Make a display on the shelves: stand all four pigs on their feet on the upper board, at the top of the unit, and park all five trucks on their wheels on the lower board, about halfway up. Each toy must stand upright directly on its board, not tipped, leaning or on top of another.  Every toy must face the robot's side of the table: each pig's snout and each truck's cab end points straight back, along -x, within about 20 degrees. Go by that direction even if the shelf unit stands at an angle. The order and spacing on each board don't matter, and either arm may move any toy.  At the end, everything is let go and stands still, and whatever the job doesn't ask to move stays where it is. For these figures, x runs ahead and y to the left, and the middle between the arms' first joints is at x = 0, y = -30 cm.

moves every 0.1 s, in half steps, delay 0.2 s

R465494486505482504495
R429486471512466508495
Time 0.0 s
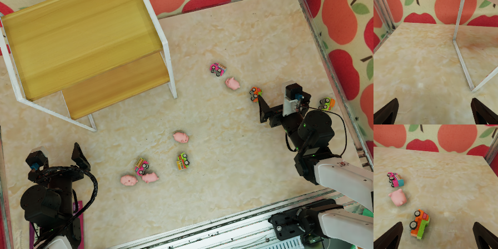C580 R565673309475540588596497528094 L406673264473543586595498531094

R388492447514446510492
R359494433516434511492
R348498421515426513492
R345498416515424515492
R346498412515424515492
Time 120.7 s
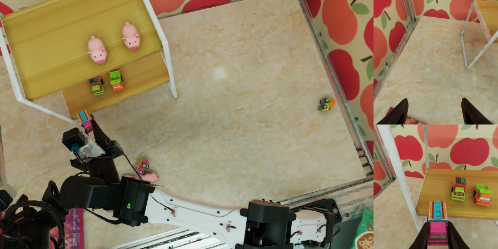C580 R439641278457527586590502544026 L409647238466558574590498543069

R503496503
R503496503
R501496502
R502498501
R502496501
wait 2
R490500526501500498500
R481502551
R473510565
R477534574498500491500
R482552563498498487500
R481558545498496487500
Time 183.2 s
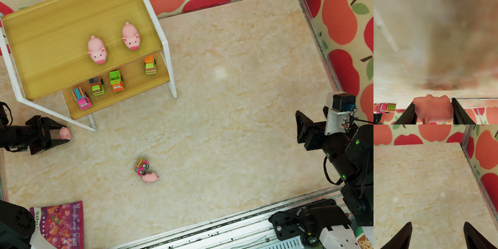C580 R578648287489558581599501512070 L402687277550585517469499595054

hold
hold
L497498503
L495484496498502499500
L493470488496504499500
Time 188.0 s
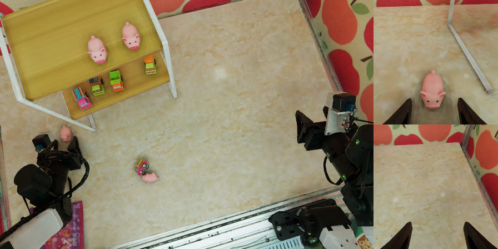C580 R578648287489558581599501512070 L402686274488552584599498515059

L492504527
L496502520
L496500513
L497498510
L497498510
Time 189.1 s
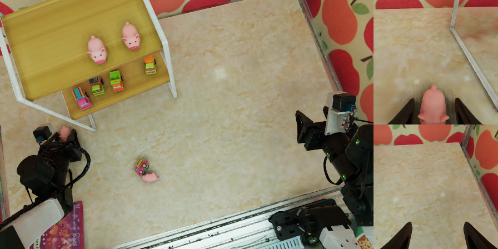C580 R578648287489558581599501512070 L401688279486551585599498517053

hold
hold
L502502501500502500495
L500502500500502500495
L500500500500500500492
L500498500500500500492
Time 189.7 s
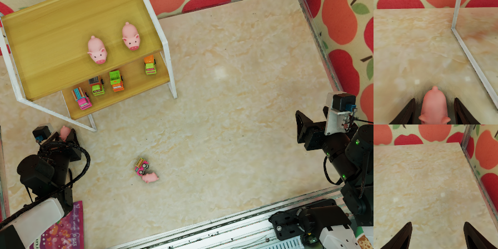C580 R578648287489558581599501512070 L401688279486551585598498518048

L499498502502500501492
L499498502502500501492
L499498502500500500492
L500500500500500500492
L500500500500500500492
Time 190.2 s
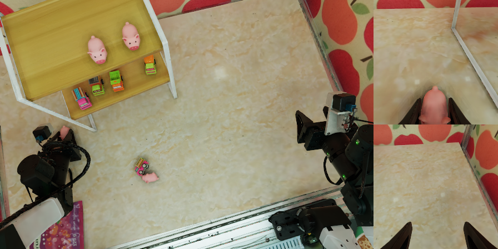C580 R578648287489558581599501512070 L401688279486551585598498518033

L501502498500500500492
L502498494494500498492
L503496488491500495492
L507480483487498494495
L510462478485496494495
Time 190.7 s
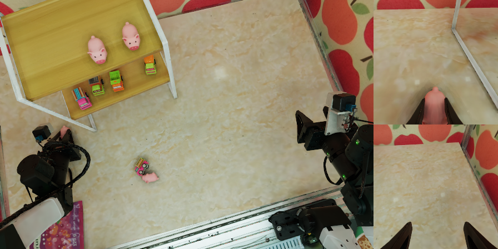C580 R578648287489558581599501512070 L401688279486552584598498518024

L522426473485494494506
L535400471487494494500
L548380457487494496500
L552376442487492496500
L553384424485488496500
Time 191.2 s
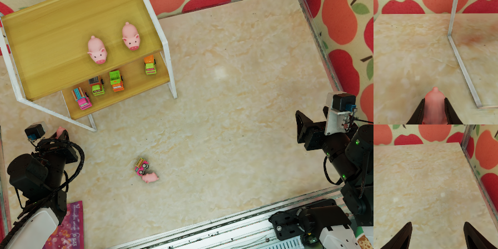C580 R578648287489558581599501512070 L406671277486554583598498519024

L554394413483484495500
L562398428483484495500
L567394446482484497500
L574390467484486498500
L572386473486486498500
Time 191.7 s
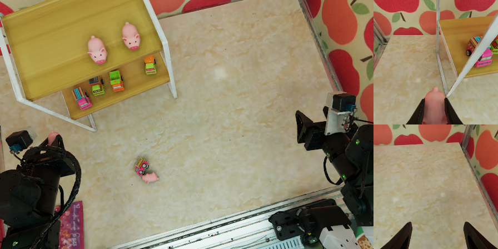C580 R578648287489558581599501512070 L419641268482552583598498522024

L562384488487486501500
L547382503489486501500
L532390528491486502500
L526406541491486502500
L519436535491488502500
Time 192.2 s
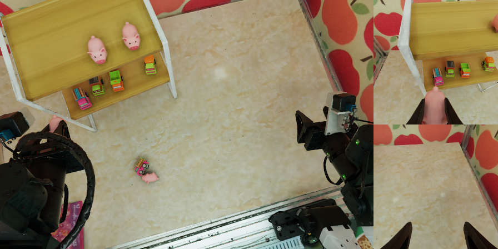C580 R578648287489558581599501512070 L435609274482549585597497523024

L514454523491490502500
L507476504491492502500
L502484499493494502500
L498496491493496502500
L496504491493496502500
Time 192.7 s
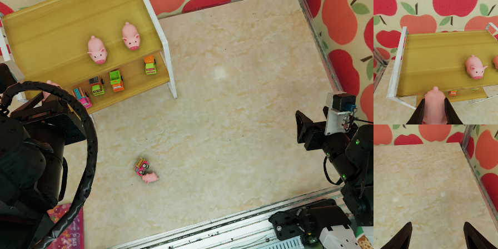C580 R578648287489558581599501512070 L440596282479549585597497526024

L495506488494496500500
L495504490
L495502490
L496500491
L496502493
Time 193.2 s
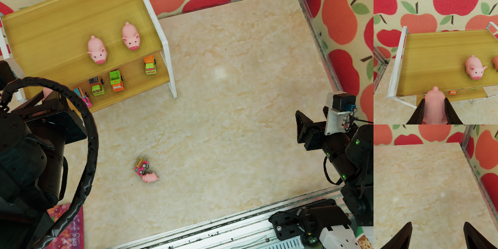C580 R578648287489558581599501512070 L440597282479551584596497526024

L498500493
L499500496
hold
hold
hold
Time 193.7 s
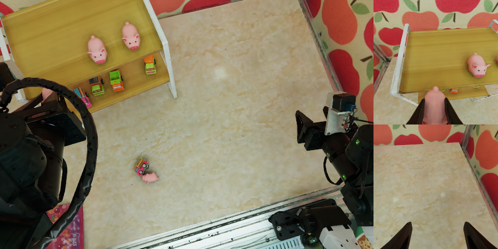C580 R578648287489558581599501512070 L440597281477552582596498528024

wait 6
L496494528499498502500
L490492555498496501500
L477492604499494502500
L463510635496494501500
L450530631495494503500
L449538614495498503500
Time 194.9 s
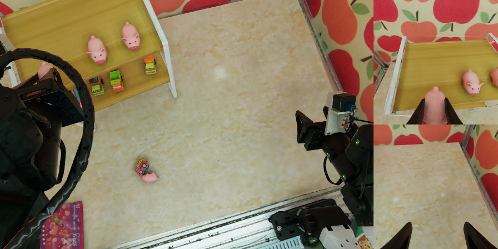C580 R578648287489558581599501512070 L438592294475548584595497530024

L465542579496502501500
L476530562
L488532542
L492532535
L492532527498504501500
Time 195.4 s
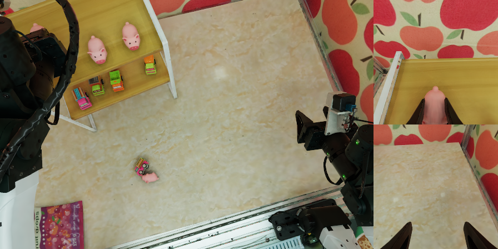C580 R578648287489558581599501512070 L431598310472550582594497534024

L493540523496504501500
L493540519493504502500
L493538519493504502500
L493528517496504501500
L493526517
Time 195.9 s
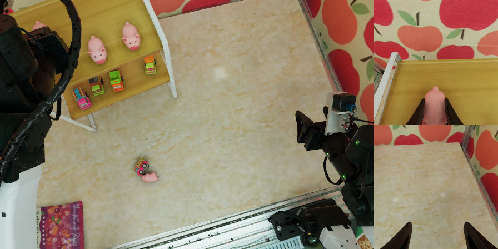C580 R578648287489558581599501512070 L431600312473550582594497533024

L495526517
L496526515
L496526513
L499524510
L500514506
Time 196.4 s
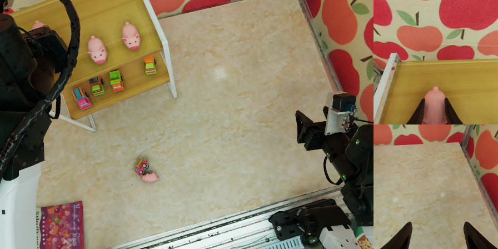C580 R578648287489558581599501512070 L430601313473550582595497532024

hold
L500496500
L499494498
L499496498
L499496498
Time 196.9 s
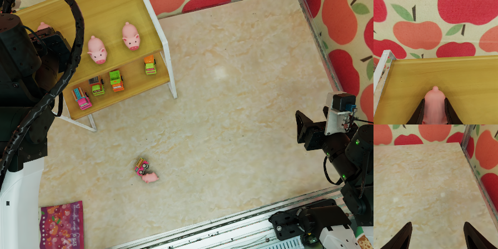C580 R578648287489558581599501512070 L430604314474551582595498531024

L499496498
L499496498
hold
L499496498
hold
L501496498500500500529
L501496498500500500529
L501496498500500500517
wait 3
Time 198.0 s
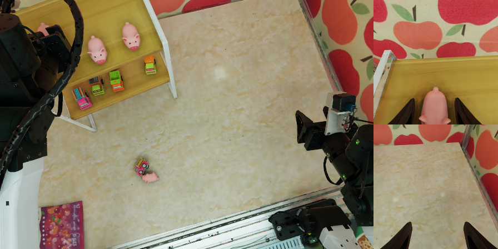C580 R578648287489558581599501512070 L430603314474551582595498531052

L506494487
L513490475498500499500
L526488451494500492500
L539482428492502485500
L552468392493502465500
L563458366494504448500
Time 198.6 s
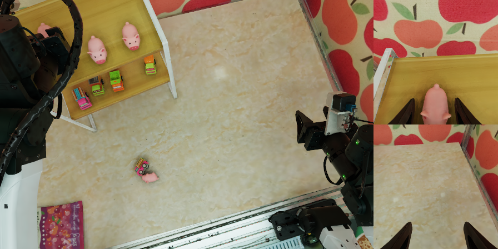C580 R578648287489558581599501512070 L431603310475554581595497532052

L564480356487502430515
L564508356479500419515
L568566363463496417508
L569608368451494417500
L563636374439488429500
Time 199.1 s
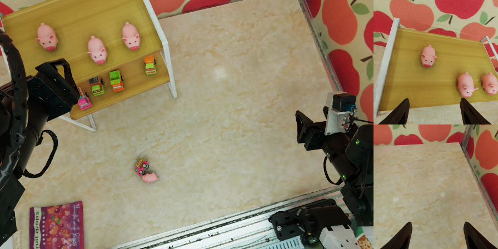C580 R578648287489558581599501512070 L441596285497561579588464531067

L556640377435486438500
L548646391430486455500
L543654402424488468500
L541658416419488477500
L539666422416488480500
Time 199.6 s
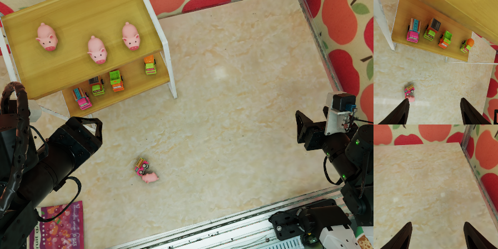C580 R578648287489558581599501512070 L449622265516585550570454554067

L538674438411482477500
L536674448410476474500
L529666465418468474500
L525660472424466474500
L516630471441470481500
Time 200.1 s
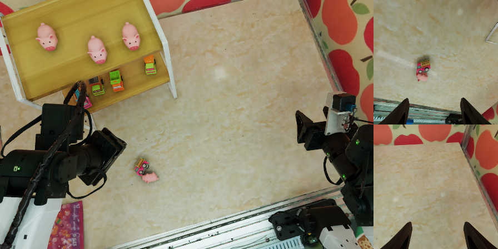C580 R578648287489558581599501512070 L454650259524596510561476576067

L512604472458478486500
L509568467473486492500
L509546467479490494500
L506530471482494497500
L506522473484494498500
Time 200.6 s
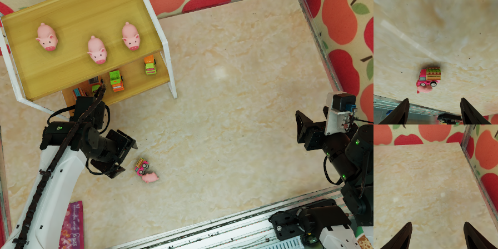C580 R578648287489558581599501512070 L456673258533594489549493587067

L504518470484496498500
L503516468482496497500
L504516466482496499500
L504516466482496499500
L502514470484496499500
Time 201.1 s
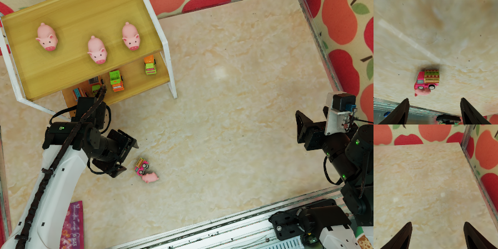C580 R578648287489558581599501512070 L457674258534593489548493587067

L503508476488498499500
L502502484492498500500
L501498490
L501498496
hold
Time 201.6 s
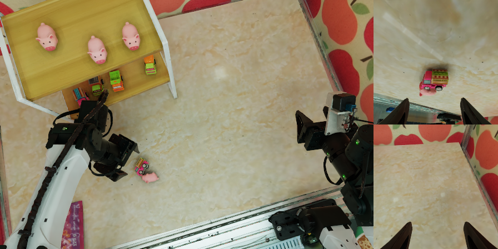C580 R578648287489558581599501512070 L457676254535592483546499589067

hold
hold
hold
L511524505504500499500
L520548510506496500500
L524560505506496500500
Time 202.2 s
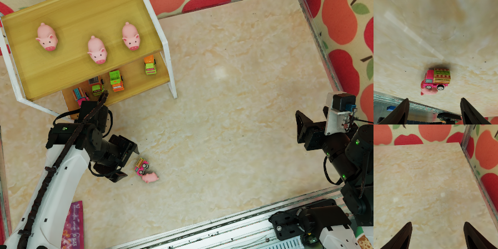C580 R578648287489558581599501512070 L457676254535592483546500589067

L526560505506498500500
L520544510509500498500
L515534513509500498500
L512526510506500500500
L510522507
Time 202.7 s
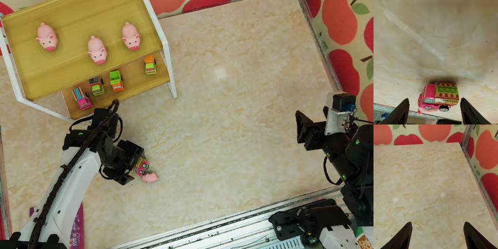C580 R578648287489558581599501512070 L460686252535592482545501589067

L509514505
L505510505
L502506507
L502504507
L502504507
